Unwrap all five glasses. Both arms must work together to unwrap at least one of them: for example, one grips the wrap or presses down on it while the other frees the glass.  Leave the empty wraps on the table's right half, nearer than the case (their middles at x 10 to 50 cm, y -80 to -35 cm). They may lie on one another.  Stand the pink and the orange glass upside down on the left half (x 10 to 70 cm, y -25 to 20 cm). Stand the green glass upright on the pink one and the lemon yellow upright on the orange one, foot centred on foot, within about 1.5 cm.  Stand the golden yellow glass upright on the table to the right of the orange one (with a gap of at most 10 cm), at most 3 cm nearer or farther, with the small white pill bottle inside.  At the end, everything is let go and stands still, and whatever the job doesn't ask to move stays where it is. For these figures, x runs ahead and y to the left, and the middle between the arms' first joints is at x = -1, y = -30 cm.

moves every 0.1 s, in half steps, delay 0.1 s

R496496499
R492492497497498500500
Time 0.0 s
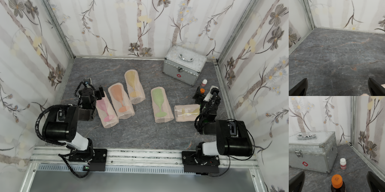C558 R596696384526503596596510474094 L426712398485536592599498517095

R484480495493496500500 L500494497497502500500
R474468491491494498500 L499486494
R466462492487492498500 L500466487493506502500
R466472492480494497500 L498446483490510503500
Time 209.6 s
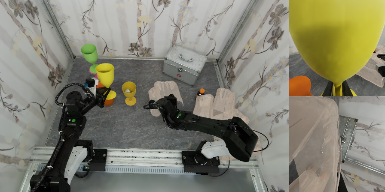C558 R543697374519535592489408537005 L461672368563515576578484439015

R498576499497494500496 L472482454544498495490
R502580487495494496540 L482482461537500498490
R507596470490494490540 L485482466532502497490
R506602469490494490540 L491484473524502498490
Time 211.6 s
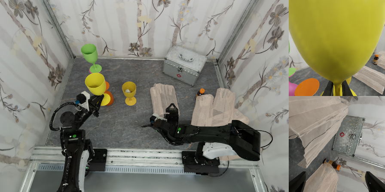C558 R545708356516535592492407536089 L454670358561490579579500439015

R510484493499500492500
R509482494499500494500
R508482493
R508480493
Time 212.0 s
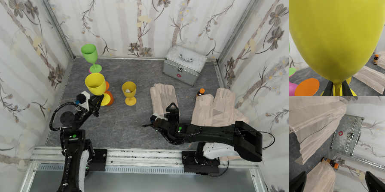C558 R545705355517535592490408537089 L454670358561490579579500439015

R506482495
R506488495
R506492495
R506496495
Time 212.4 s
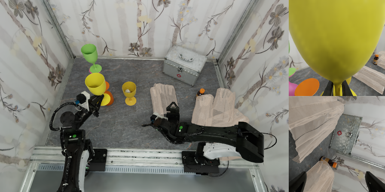C558 R545702355517535592490408537089 L454670358561490579579500439015

R505496496
R505496496
R504494498
R504496498
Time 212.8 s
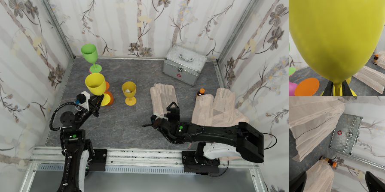C558 R546702355517535592489408537089 L454671358561490579579499439015

hold
hold
hold
hold
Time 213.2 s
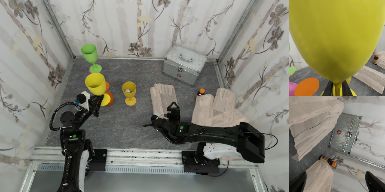C558 R546702355517535592489408537089 L454671358561490579579499439015

L500500507
L499500512
L495502524
L492500534
L491496541507500500490
L493492542509502502490
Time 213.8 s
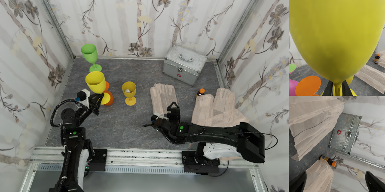C558 R546702355517535592489408537089 L452673362560493580580496440015

L493484542513502502490
L493476542518502503490
L492470547520502503490
L493462550522502504490
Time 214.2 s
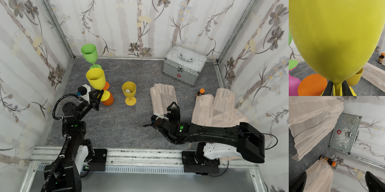C558 R546702355517535592489408537089 L450679371559497581580491441015

L490454560525502504490
L488450566526504505490
R510498497499504504505 L486456572526504505490
R518494493500510507505 L487460573525504507490
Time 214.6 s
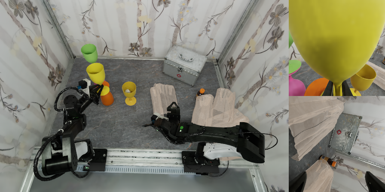C558 R546702355517535592489408537090 L448681382559498581580490441015

R540488487500520517500 L493474555524504505490
R555482484499528524500 L498484536524504505490
R571476479501536531500 L501496516521504506490
R584474476499540534500 L504500505521504506490
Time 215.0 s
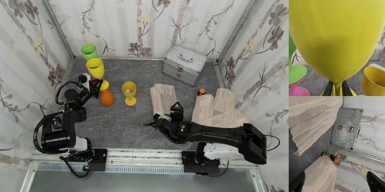C558 R550700353521537591499407538093 L446683391559496581580491441015

R593478477497544533500 L504498501518502506490
R600482480496546535500 L505502496516502505490
R596488480493544535500 L504502495514502505490
R588490479491540536500 L505502496512502504490
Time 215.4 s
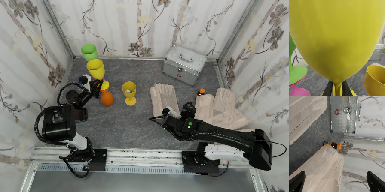C558 R563695351533540586523409534093 L446685391559493580580494440015

R578492479491540536500 L505500496509502504490
R571492479489540534500 L505500496508502503490
R563494477490540533500 L505500496505502504490
R557494475492538534500 L504500498
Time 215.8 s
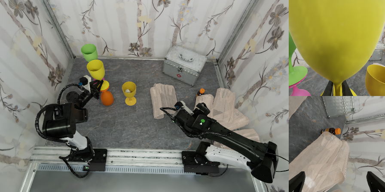C558 R576691349543547577546415527093 L446685391559491580580496440015

R553494470495538534500 L504500498503502502540
R551490469496536535500 L504500498503502502540
R552486464497538538500 L504500498503502502540
R553482460497538538500 L504504498502502501522
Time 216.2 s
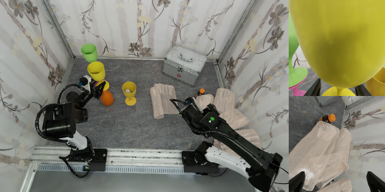C558 R584689346548553569561423517093 L446685391559490580580497440053

R553482457495538539500 L503504500499502502516
R550482457495536539500 L503500500497502500506
R547484461495534539500 L499496494
R541484466495528536500 L494492491
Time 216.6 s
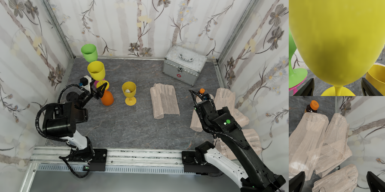C558 R597683339553562558578438494093 L446685391560490579580499439074

R539482472492526537500 L479488472
R537478481494524538500 L465488456
R533474490498520539500 L458490446
R524476501499512537500 L464490445495504496500
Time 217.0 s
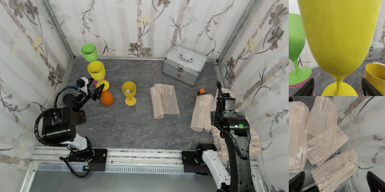C558 R608678331556571542583451473093 L442682386559489580581501441074

R512484514500502530500 L475494456494506495500
R506486519502496527500 L482494461492506494500
R502490517503496522500 L487490465494506495500
R504490511504500521500 L486490469495504496500
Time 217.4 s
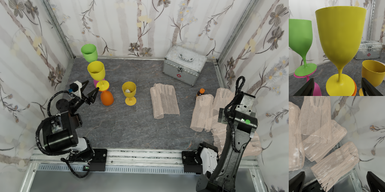C558 R613675330551578535585461464093 L437681380559489580580502441074

R503490510504500518500 L488496476494504495500
R501492508504500515500 L492500481492504494500
R501494508502498514500 L493498482492504494500
R501496508503500512500 L493494482496502495500
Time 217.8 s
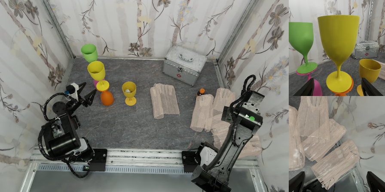C558 R615673329549581534585465460093 L434680376560490579580501439074

R505494506502502514500 L492494484496502495500
R505492506505504514500 L489494484496502495500
R504494508503502512500 L493494490
R497498510504498511500 L496496492
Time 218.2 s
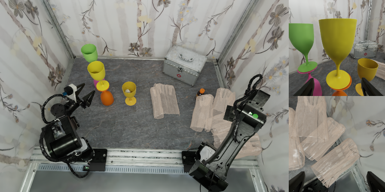C558 R617672328547582532584468457093 L433679374561490579579501439074

R494500511504496508500 L501498496495500496500
R493500510505496506500 L498498499495500496500
R496498509504496505500 L497500500495498496500
R496498509504496505500 L496504502495498494500
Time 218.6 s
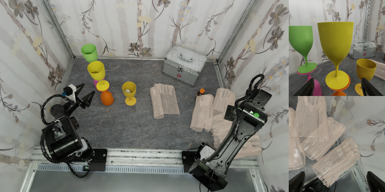C558 R617672328546583531585470457093 L433678373562489578579502438074

R497498508504498505500 L496504502495498494500
R498500506 L496502502496498495500
R498500503 L496500502
L496500502
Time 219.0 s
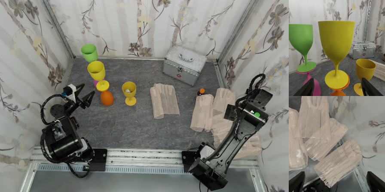C558 R617672329544584533586472457093 L433678373562490578579499438074

hold
hold
hold
hold
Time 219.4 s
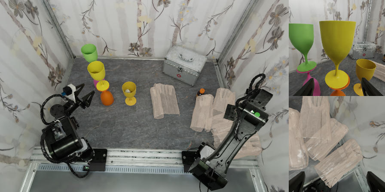C558 R616672330543584534586473457093 L433678373561490578579498438074

R505510514498500503500
R511518528497500508500
R518532549495502514500
R524540568495502516500
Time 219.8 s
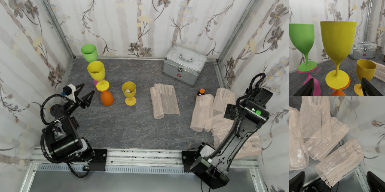C558 R617674331541586531587474458093 L433678373561489579579498439074

R526544578496502515500
R528542582499502514500
R527542583501504516500
R526536582501504516500
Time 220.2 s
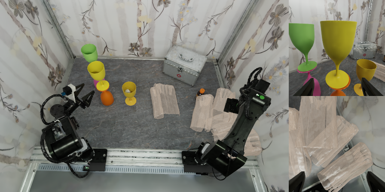C558 R621682340531592524590480460093 L433679373561490579579498439074

R518524566504502511500
R518524566504502511500
R516528568502502514500
R519534577499502514500
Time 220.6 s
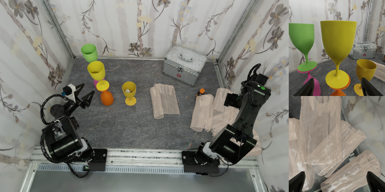C558 R625688350524595521590487459093 L433679373561490579579498439074

R521546581497500518500
R516548578497500518500
R518544576498502519500
R512554567499502514500
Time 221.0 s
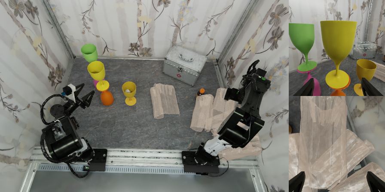C558 R630697363514598517591494459093 L433679373561490579579498439074

R508564556500500513500
R501572538501500508500
R500578530
R497584523
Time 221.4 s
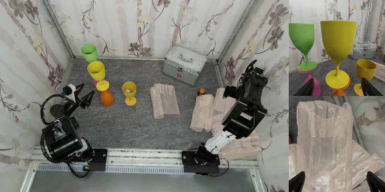C558 R632706370508598516591499459093 L433679373561490579579498439074

R497588523
R499590524
R500590523
R500582520
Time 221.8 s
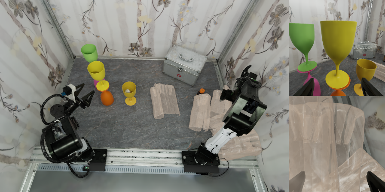C558 R633718373507598516591500459093 L433679373561490579579498439074

R501572518
R497562508
R493546502
R493528500
